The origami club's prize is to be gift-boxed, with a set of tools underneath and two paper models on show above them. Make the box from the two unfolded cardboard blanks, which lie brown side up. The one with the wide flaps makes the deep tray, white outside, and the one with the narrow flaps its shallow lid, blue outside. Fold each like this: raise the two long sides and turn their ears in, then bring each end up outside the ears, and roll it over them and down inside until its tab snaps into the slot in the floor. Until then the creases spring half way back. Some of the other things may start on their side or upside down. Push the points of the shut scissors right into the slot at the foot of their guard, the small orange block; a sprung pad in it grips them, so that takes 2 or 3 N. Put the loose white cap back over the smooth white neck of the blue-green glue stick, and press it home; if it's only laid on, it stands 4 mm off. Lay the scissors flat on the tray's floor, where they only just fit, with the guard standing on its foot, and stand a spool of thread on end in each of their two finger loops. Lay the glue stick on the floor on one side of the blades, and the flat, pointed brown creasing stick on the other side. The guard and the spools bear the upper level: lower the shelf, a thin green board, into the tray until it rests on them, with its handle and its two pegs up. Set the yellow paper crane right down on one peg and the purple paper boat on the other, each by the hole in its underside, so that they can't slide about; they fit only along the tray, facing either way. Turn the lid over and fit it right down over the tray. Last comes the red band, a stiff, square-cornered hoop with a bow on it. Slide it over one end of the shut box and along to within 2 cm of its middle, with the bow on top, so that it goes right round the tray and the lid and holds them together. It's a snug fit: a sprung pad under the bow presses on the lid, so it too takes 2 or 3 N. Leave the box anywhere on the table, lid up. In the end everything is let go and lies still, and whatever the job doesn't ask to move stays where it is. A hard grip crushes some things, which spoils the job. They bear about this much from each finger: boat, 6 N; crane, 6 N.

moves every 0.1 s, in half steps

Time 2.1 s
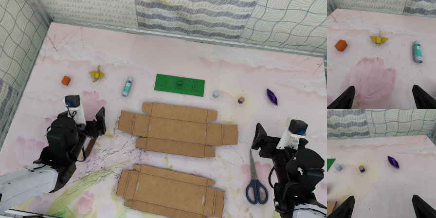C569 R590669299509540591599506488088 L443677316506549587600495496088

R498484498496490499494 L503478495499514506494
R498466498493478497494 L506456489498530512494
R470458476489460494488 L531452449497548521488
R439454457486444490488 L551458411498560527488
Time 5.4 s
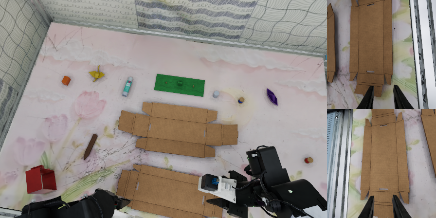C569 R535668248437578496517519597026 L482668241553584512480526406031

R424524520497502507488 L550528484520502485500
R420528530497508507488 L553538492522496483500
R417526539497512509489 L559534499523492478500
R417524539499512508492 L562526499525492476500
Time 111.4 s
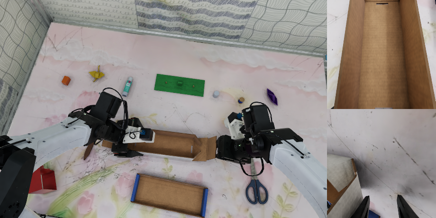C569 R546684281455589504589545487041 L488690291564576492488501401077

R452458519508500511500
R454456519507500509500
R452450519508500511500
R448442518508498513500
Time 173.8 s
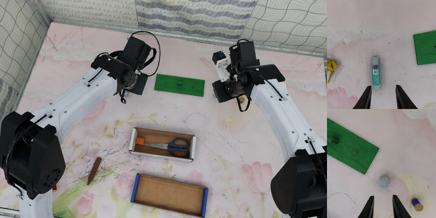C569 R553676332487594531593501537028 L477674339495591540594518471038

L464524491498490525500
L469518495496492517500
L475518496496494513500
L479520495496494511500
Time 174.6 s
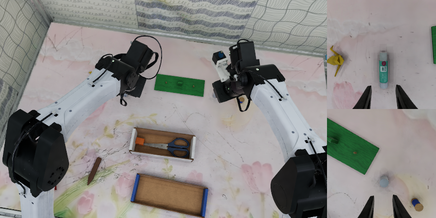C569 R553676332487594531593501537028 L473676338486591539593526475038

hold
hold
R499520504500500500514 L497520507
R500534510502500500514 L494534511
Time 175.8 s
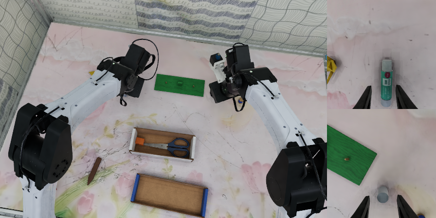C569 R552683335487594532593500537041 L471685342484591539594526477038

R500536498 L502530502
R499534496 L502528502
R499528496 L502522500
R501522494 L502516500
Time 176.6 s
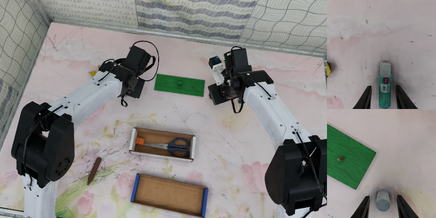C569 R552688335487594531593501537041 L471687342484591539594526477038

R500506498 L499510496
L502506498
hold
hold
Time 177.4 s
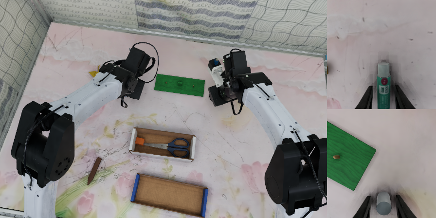C569 R552690334487594530593501537036 L471689342485591539593526476032

R501488506502500500492 L500498500500500500492
R501488504502500500492 L502498500500500500492
R501490504502500502492 L500498500500500500492
R501490504502500502492 L500496500500500500492
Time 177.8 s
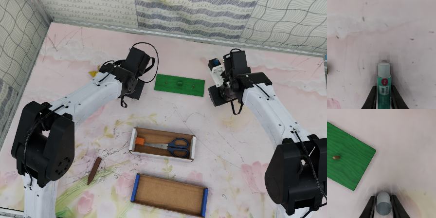C569 R552689334487594530593501537023 L471689342485591539594526476020

R501490504502500500492 L502498500500500500492
R499490504502500500492 L502498500500500500492
R498490502502500500492 L502498500500500500495
R500494500500500500492 L500498500500500500495
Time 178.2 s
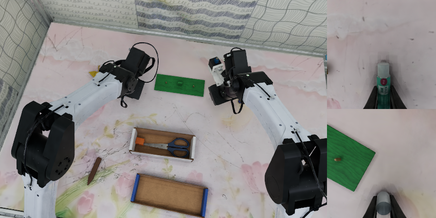C569 R552689335487594531593501537018 L471689342485591539594526476018

R500496498500500500495 L500498500500500500506
R500496498500500500506
hold
hold
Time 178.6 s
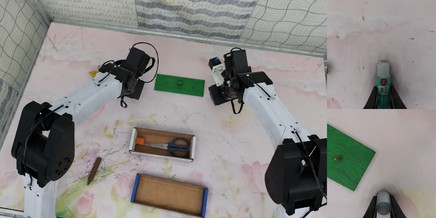C569 R552689335487594531593501537018 L471689342485591538593526475018

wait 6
R497470494496502515500 L502468502504508497500
R492442489492504528500 L502438502507516495500
R472422452490504540500 L513408478511526490500
R453412418489506548500 L520380457514534486500
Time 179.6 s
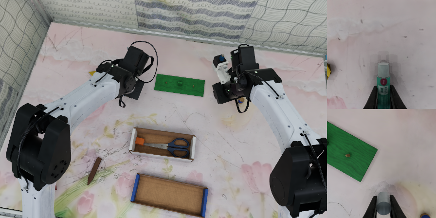C569 R552682331478593528593511535018 L471684340489591539592524469018

R429422377482506557500 L536386420518540483500
R417436369480508566500 L555404399520542483500
R410448370477508576500 L574434375521554481500
R404450373476508583500 L582450372525560476500
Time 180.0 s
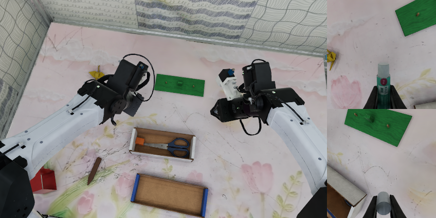C569 R544670309454586521588540527018 L477671321505589545584520450018

R403442377477510588500 L576454377528566473500
R403432381477510590500 L578448385532568469500
R404426387479510590500 L584448388535568466500
R403426393481508588500 L587452382533568465500
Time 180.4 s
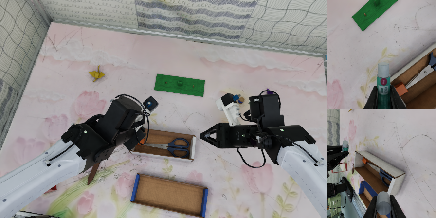C569 R533663287426565517567573513018 L486668299530583547565518427018

R410446425488504569500 L586462376529562467500
R419464458493500550500 L584468376528554469500
R438478491499498533500 L572490404526552470500
R454490501501498522500 L558510430526550470500
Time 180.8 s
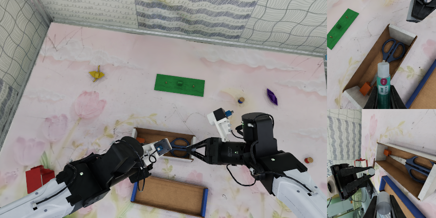C569 R522659279414549516551586508018 L497668279553575541542519411018

R470494504502498514500 L550502472520536475500
R480498503501498510500 L556480496519526477500
R486500500499498508500 L558458511517516479500
R490502498499496506500 L554456510513510482500
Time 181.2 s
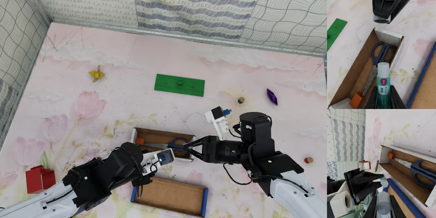C569 R521658280413546518548587508018 L502671277560571538533521408018

R489504494499496506500 L542458508512508484500
R489506494499496506500 L529464508510506486500
R491506493499496504500 L519474505506504489500
R493504497 L517476504506504489500
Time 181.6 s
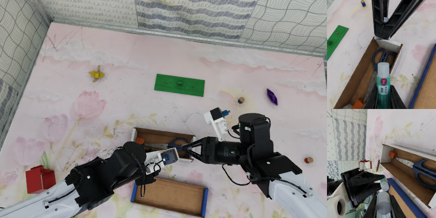C569 R520658279412544517546588509018 L504669278562569538532522408018

R498504500 L519476503506504489500
R498506500 L517478504506504489500
R500506500 L515480504505502491500
L510484502503502493500
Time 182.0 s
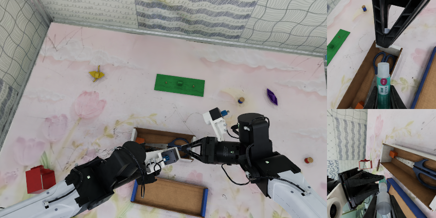C569 R519658279412544516546589509018 L505667278564566539532523408018

L508490501
L504492499
L502496500
hold
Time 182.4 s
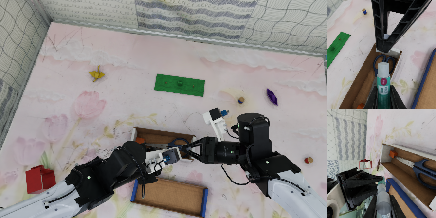C569 R519658279412544516546589509018 L506666278565565539532523408018

hold
R496502499
R490502498
R485504496
R485506496
R494508499
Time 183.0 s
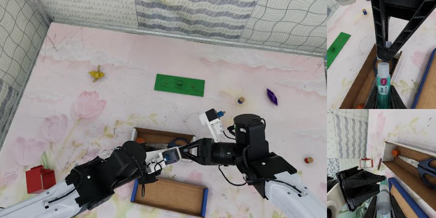C569 R517658278411543515545589510018 L506666278565565539532523408018

R499506504
R501506504
R501506504
R503506504
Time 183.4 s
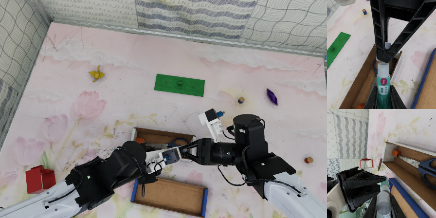C569 R516658278411543515544589510018 L506666278565565539532523408018

R503508504
R502506502
R502506502
hold
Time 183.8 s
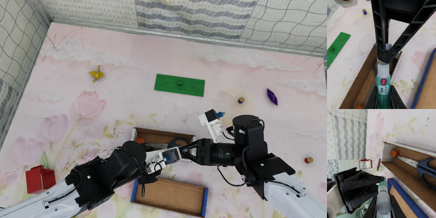C569 R517659278412544516546588509018 L506666278565565539532523408018

hold
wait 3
R500498502498500502500
R503498504
R503496504
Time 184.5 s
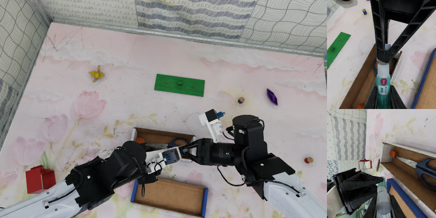C569 R517659278412544516546588508018 L506666278565565539532523408018

R503494504
R500494502
R500492502
R500492502
R500492502
R498492502
R500492502
R500494502
R500496500
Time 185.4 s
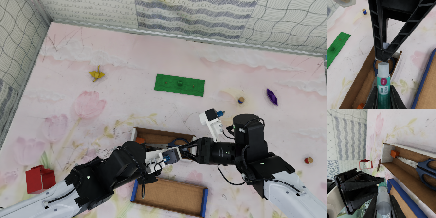C569 R517659279412544516545589508018 L506666278565565539532523408018

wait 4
R495500497502498500500 L502500498
R491500493502496500500
R486500490502494500500 L503500495
R484500488502494500500 L503500495502502500500
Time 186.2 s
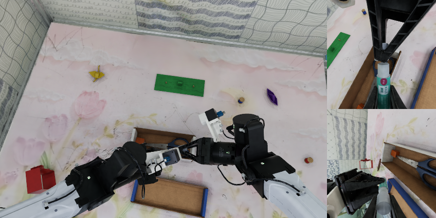C569 R516659278411544515545589508018 L506666278565565539532523408018

R486500490
R487498492
R487502494 L501500496
R483506494502500502500 L502502498
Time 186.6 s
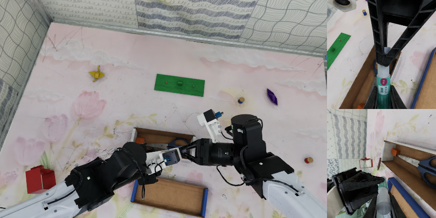C569 R516659278411544514545589508018 L507666278566565539532523408018

R481510495
R481512495504504501500 L500504498
R483514494 L500504498
R483516496502506500500 L500504498
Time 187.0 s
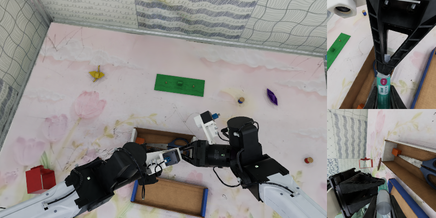C569 R514660277411543515545589509018 L507666278565565539531523408018

R488512498
R491510497
R494508499
R493508497
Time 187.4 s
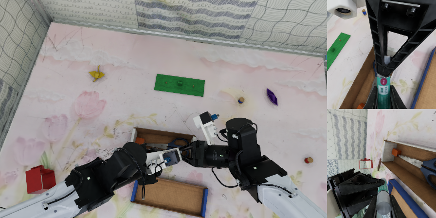C569 R513660277411543516545589508018 L506666278565565539531524408018

R494508499
R493508497
R494508499
R496506499 L504498499
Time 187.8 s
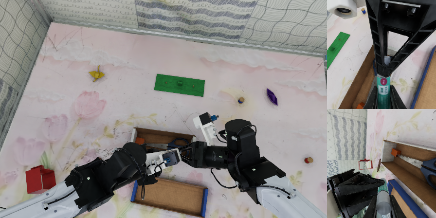C569 R513661277411543516545589508018 L506667277565566539531524408018

R496502501 L504496499
L506496499
L506496499
L506494499
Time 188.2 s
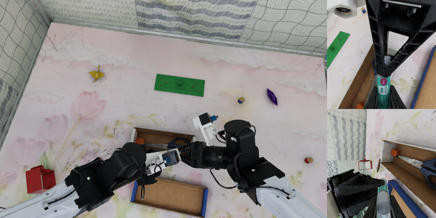C569 R512661277412544517545589507018 L506667277564566539531524408018

L506494499
R500500500502500500521 L506494499
R500500500500500500521 L506494499
R504500499500500500513
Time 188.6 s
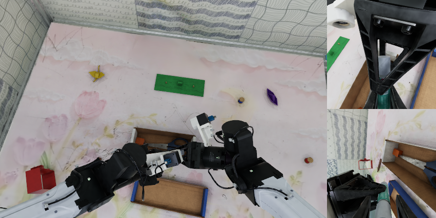C569 R511661276411543516545589510038 L508665277568563537530523407018

R510502502 L489508506499496504500
R538490496 L487512506499494506500
R565478488498498498500 L486512504499494508500
R563480490508482487500 L488512504499496508500
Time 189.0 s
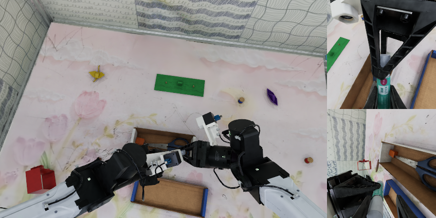C569 R517661278412545518547588509039 L508665277568563538530523407018

R541482488519464477500 L486512504499496506500
R511498490529444463500 L472484516489486510500
R500518486532434457500 L457462523480476515500
R499536482533430449500 L415468551471466521500
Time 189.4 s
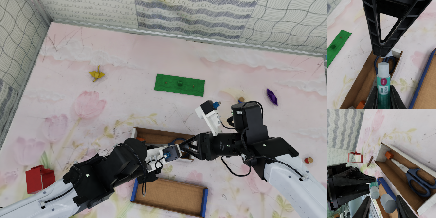C569 R518659282418556508555576535039 L505662280562568539536520409018

R501540478534428444500 L381486567467462521500
R505536481536426444500 L351534569458458529500
R510534484538428444500 L348564553449460534500
R512534488538428442500 L363574545448466530500
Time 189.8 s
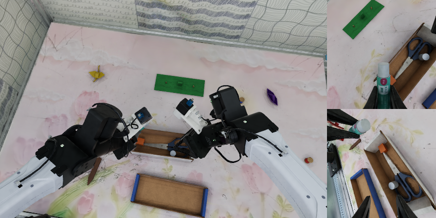C569 R516663283432573497554553565039 L485662295545578543556513418018

R515534490537428440500 L371580544451470526500
R515532494537428440500 L395582530459478520500
R518530497537430440500 L420576518466486515500
R522526499532438445500 L462564502473492510500
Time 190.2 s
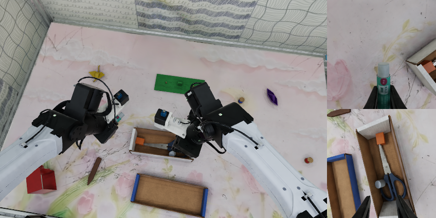C569 R514669285458591497533519592039 L464676304526592531572503430018

R524522500529446451500 L487554492479494507500
R524516498520458461500 L500532488486498504500
R524512498515468467500 L500516490492498503500
R520506497507480477500 L501504494
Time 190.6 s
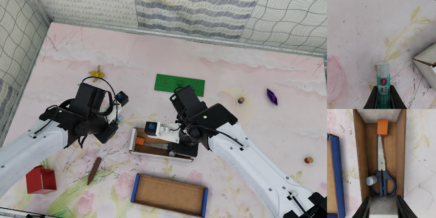C569 R515672286475597503515501599039 L463681304523594526573501432018

R517500493502488486500 L501504494
R515498492497494490500 L503504493
R512496488495496493500 L503504493
R510496488493498495500 L501504494
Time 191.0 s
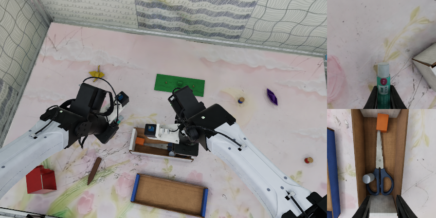C569 R516672287478597504511498599039 L463681303523594526573501432018

R508496487493498495500 L499504494
R506498489493500497500 L499502496
R506500489495500497500 L499502496
R505502493
